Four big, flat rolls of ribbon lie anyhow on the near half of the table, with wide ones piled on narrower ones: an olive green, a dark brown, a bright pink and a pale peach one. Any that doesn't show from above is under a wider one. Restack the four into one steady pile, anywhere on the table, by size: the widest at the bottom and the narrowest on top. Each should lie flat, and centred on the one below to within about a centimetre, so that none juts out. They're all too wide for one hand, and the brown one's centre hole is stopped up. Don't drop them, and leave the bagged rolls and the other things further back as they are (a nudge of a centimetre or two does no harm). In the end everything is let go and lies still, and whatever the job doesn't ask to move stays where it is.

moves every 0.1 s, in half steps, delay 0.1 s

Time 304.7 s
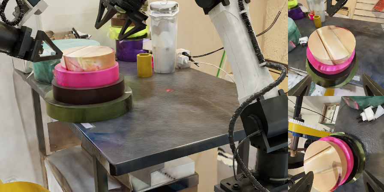C519 R474543507437577505562547563080 L445548473568545558566496425086

R523530494486500493500 L476530494492494507500
R522526496489502492500 L475528496492494507500
R522530496489502492500 L477526497492492507500
R522530498489502492500 L474524498494492508500
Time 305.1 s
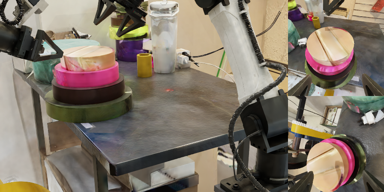C519 R473541507436576506561547563080 L446548473569544557565496424086

R523530499489502492500 L473526499494492508500
R523530499489502492500 L470526500494490508500
R523532499487502491500 L470526500492490507500
R524534497487502491500 L471528499492490507500
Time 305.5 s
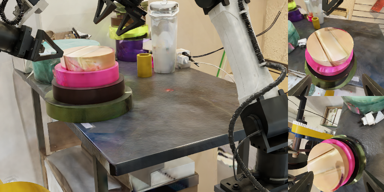C519 R473540507435576506561547564080 L446547473569544557565497424086

R524538497487502491500 L470528498492490507500
R522542493485502490500 L476528499492492507500
R522540493485502490500 L477528497492492507500
R519534494489502492500 L479526496490492506500
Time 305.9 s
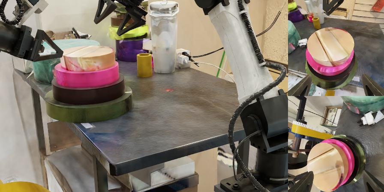C519 R474541508436577505562547563080 L445547473569544558565498424086

R512524495492500494500 L483524493491494504500
R505508496 L492516494492496503500
L497506496
R500494500
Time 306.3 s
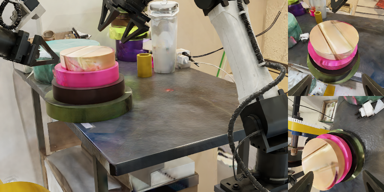C519 R476546506439579501564549560080 L442551473565548558568496427086

R499492502 L503496499
R498492504 L502494501
R498492504 L502492501
R499492502 L502494501
R499492502 L502494501
R499492502 L502494501
R499494502 L502494501
R499494502 L502494501
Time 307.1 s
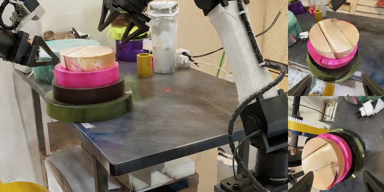C519 R476545507439579501564548560080 L442551472565549558568496427086

R499496502 L502494501
R499496502 L502494501
L502496501
L502496501
L502494501
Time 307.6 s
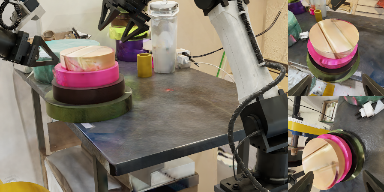C519 R476545507438579502563548560080 L442551472565549558568496427086

L502496501
L502496501
L502496501
L502496501
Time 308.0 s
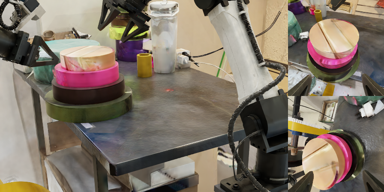C519 R476545507439579502563548560080 L442551472565549558568496427086

L502496501
L502496501
hold
hold
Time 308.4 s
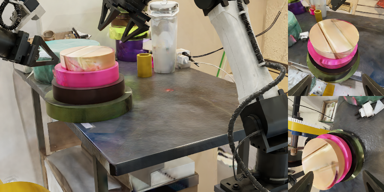C519 R476545507439579502564548560080 L442551473565549558568496427086

hold
hold
hold
hold
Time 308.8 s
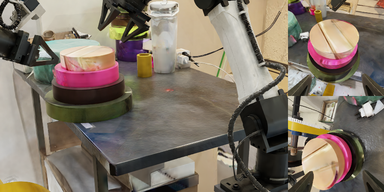C519 R476545507439579502564548560080 L442551473565549558568496427086

done
